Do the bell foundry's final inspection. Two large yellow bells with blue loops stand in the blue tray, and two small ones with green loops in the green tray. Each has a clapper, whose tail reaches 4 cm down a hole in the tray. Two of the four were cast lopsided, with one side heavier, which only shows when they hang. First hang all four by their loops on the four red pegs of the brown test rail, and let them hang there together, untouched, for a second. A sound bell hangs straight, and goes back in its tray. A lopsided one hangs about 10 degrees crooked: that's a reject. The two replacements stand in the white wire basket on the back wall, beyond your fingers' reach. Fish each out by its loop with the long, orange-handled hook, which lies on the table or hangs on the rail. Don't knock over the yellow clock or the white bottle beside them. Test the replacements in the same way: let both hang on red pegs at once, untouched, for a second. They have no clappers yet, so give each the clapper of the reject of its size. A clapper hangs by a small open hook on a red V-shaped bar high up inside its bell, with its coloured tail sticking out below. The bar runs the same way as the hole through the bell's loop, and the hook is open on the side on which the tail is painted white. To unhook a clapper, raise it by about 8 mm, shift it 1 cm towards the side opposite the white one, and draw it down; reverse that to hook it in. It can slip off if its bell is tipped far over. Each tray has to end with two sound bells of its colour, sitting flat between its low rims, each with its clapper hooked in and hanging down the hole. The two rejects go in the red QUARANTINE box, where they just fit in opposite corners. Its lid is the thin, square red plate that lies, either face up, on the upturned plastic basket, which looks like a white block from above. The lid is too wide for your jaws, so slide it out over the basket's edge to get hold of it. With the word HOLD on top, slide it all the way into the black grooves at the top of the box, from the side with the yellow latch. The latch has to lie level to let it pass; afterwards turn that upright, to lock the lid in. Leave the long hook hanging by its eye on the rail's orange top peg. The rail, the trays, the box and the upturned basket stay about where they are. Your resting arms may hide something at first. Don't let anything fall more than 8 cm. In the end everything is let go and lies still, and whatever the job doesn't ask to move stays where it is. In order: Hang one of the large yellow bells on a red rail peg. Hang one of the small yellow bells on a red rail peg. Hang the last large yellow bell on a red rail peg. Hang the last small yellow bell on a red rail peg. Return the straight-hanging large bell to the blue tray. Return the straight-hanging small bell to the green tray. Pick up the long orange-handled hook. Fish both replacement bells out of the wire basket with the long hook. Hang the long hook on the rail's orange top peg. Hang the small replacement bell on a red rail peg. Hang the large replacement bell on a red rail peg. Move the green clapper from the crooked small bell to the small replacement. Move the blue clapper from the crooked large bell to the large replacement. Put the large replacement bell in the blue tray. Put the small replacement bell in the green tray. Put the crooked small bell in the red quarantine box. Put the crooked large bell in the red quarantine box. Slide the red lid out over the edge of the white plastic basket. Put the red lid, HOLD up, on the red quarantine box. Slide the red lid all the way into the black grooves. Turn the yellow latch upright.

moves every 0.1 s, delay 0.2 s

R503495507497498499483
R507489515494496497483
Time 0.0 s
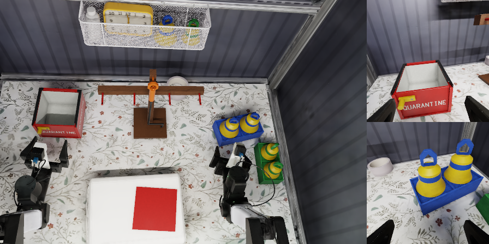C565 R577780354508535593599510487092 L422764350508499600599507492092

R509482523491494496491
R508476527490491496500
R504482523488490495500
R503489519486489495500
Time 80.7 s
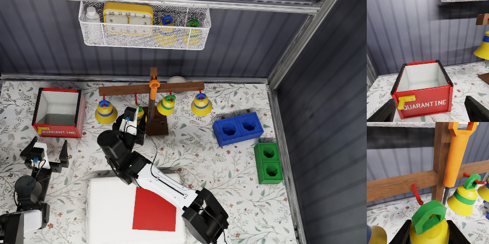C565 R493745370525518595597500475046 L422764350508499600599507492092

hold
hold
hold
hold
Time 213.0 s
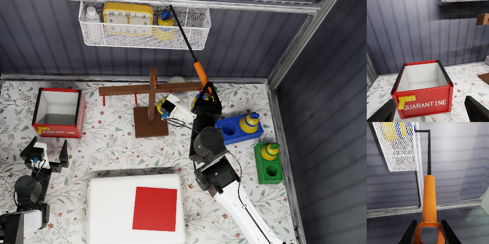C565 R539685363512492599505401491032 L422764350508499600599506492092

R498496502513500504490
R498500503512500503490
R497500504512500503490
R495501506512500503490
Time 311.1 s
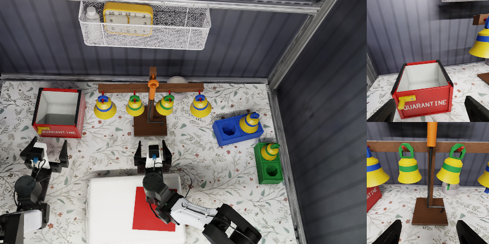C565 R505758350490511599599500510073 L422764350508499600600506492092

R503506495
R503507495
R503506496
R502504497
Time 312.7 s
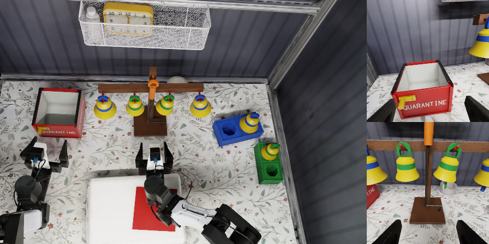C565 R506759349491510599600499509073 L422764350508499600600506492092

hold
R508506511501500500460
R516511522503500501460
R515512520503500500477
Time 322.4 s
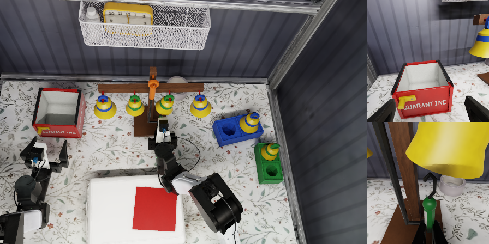C565 R509779376486520597599501514010 L422764350508499600600506492092

R476506482495496501491
R485506484493492501491
R482503492496496497491
R470501498499501494491
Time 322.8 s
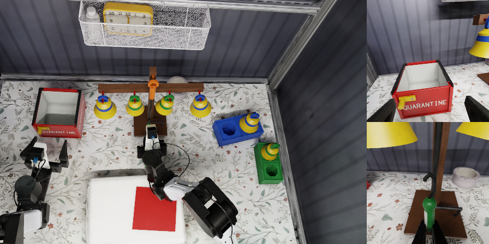C565 R501781369481524595598503518010 L422764350508499600600506492092

R459501504501504492491
R461506504501505491491
R479517511500508493491
R497522518500511495491
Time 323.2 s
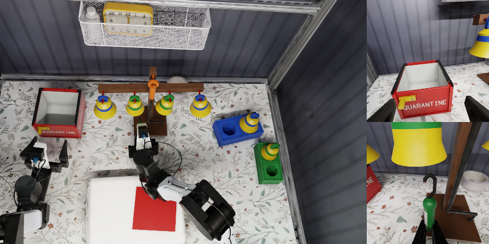C565 R489775369480521596598503520010 L422764350508499600600506492092

R504520522501511498491
R509515519500508498491
R512511515499506499491
R512509512499504499491
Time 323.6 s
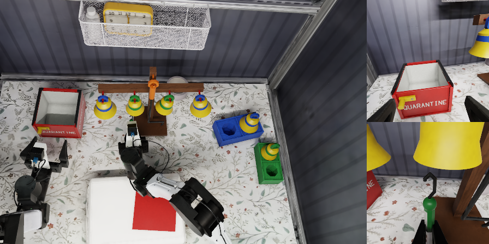C565 R487778373487520597599501513010 L422764350508499600600506492092

R509509511499503499491
R506509509
R504508509
R503508509
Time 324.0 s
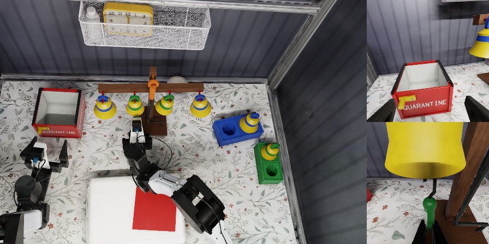C565 R491778377490520597600501510010 L422764350508499600600506492092

R502508508
R500508506
R498508505
R496508503
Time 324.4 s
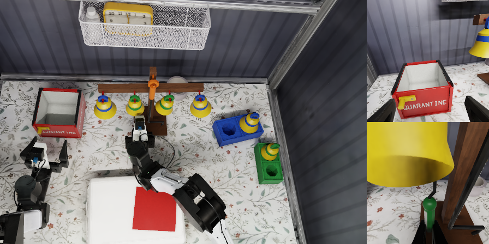C565 R493778378491520598600501509010 L422764350508499600600506492092

R496508503
R496508503
R496508503
R497508503
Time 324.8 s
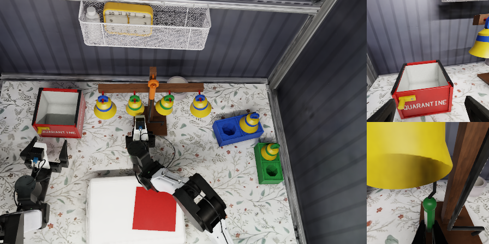C565 R493778378491520598600502509010 L422764350508499600600506492092

R499510501
R500507500
R500504500
hold
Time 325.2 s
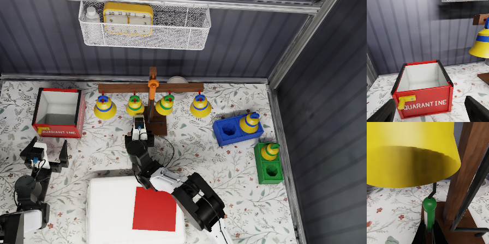C565 R492780379491521597600501509010 L422764350508499600600506492092

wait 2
R497490500503500501491
R495480501507500501491
R497470505511500501491
R500463509515501502491
R502462509517501502491
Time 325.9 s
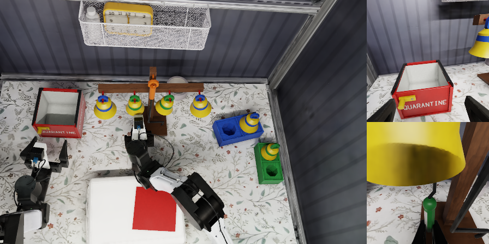C565 R492778380490518598599499510010 L422764350508499600600506492092

R502464508517501503491
R503475505512502502491
R502482503508501502491
R502487501505501502491
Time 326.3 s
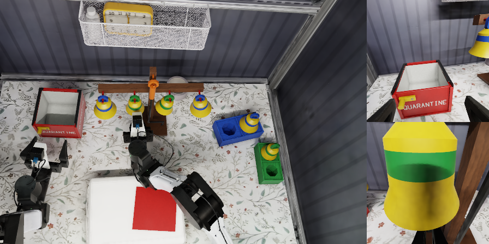C565 R491770382490505599599499510010 L422764350508499600600506492092

R502491500504501502491
R502492500503501502491
R502493500503501502491
R502495500
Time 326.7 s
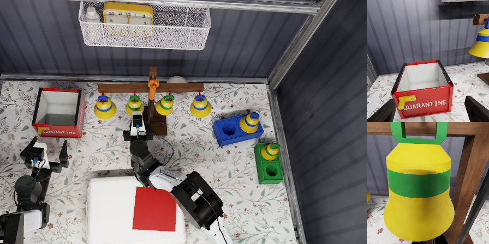C565 R491768382490502599599499510010 L422764350508499600600506492092

R502497500
hold
hold
hold
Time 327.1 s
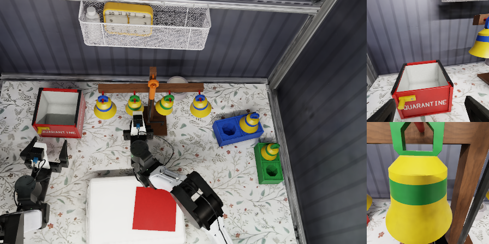C565 R491766382490500599599501510010 L422764350508499600600506492092

hold
R500502500
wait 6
R496501499
R494501499
R492500499
R492499499
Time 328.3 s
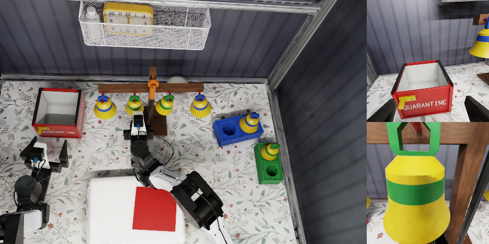C565 R492767383491500600600501509010 L422764350508499600600506492092

R490499498
R487500497
R488501497
R491502497
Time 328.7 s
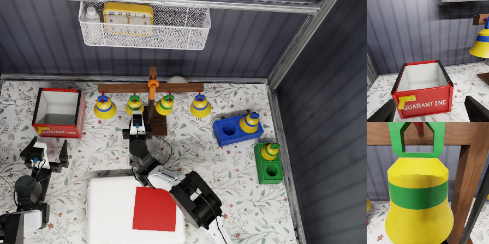C565 R490766383492499600600501508010 L422764350508499600600506492092

R494502497
R496501498
R496501498
R495501498
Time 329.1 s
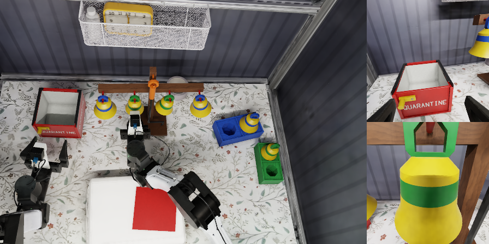C565 R489766383492500600600501508010 L422764350508499600600506492092

R496501498
R496500499
R498500499
hold
hold
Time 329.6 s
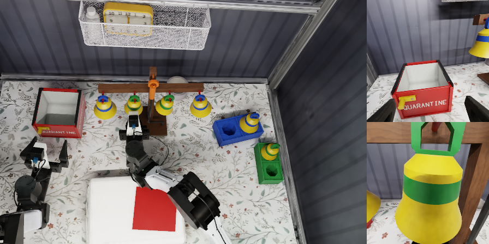C565 R488766382491500600600501509010 L422764350508499600600506492092

hold
R503501501
R505503502
R506503502
R505504502
R505506501
R504507501
R504507501
R504505501
R504503501
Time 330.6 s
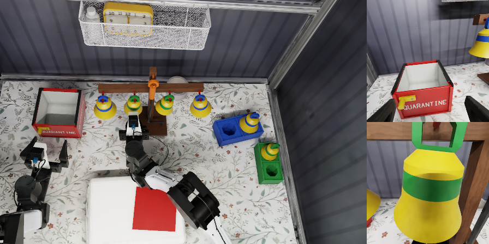C565 R488768382491501600600500509010 L422764350508499600600506492092

R504502501
R504502501
R504502500
R504503500
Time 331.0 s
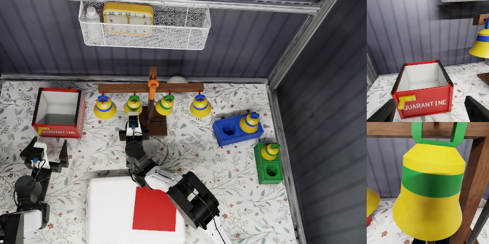C565 R488768382491500600600500509010 L422764350508499600600506492092

R502503500
hold
hold
hold
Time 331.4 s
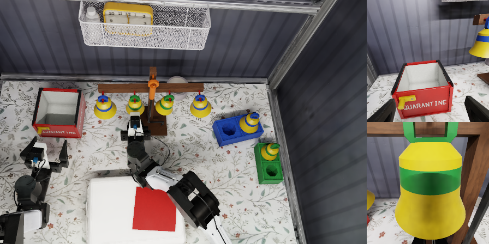C565 R489768382491500600600501509010 L422764350508499600600506492092

R499501499499500500523
R500501500499500500523
R500501500499500500519
hold
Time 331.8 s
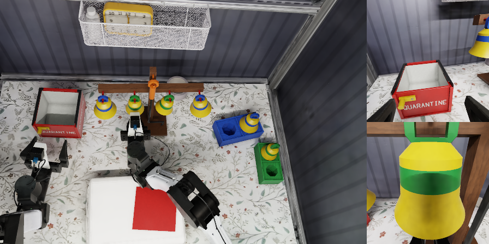C565 R489768382491500600600501509031 L422764350508499600600506492092

hold
hold
hold
R499501487
R498501474
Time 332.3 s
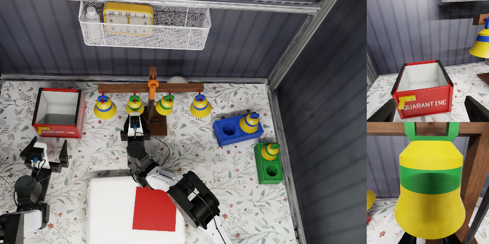C565 R489769382491500600600500509032 L422764350508499600600506492092

R500498462
R498482455504500504500
R499466464507501507500
R514460477508502507500
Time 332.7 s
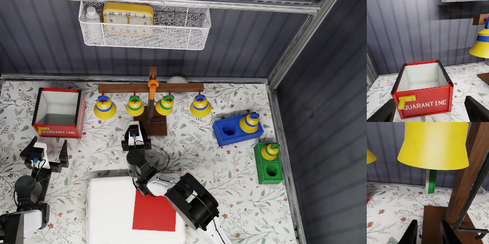C565 R490778373489508599599494511032 L422764350508499600600506492092

R529459487506503506500
R537457491506504506500
R541453498507503506500
R540454502507501506500
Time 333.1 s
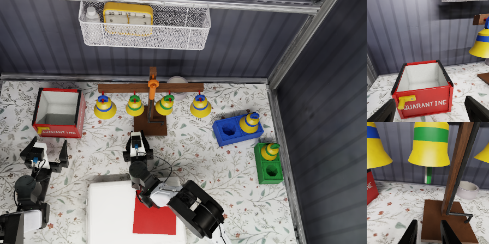C565 R496773365490507599599495511032 L422764350508499600600506492092

R540459502506500505500
R526467502505499504500
R525473501505498504500
R528480500504498503500
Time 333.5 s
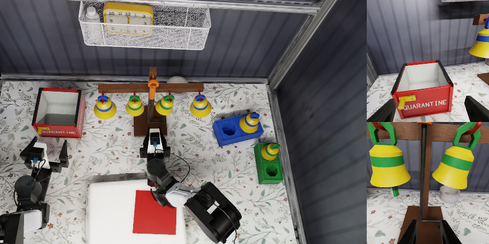C565 R510765367494504600600497507032 L422764350508499600600506492092

R537484499504498503500
R528480501505499504500
R527481501507498505500
R526485500507497505500
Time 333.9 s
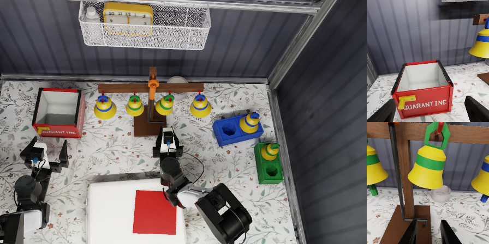C565 R522767368494507600600496506032 L422764350508499600600506492092

R533492498506497504500
R526486500507498504500
R524483501508498505500
R520482500509497505500
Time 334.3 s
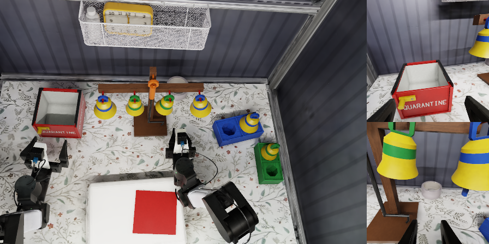C565 R533771368494508599600496506032 L422764350508499600600506492092

R522486499508497504500
R523488500507498504500
R515486501507498503500
R510487500507497503500
